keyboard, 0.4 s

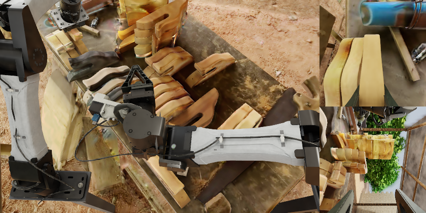R -63 456 326, -14 0 99, -1 -100 0, 63. L -328 572 627, -39 87 29, 77 13 62, 28. Camera 657, -2 88 47, 100 2 0

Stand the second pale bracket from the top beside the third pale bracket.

R> d1 r2 L> x28
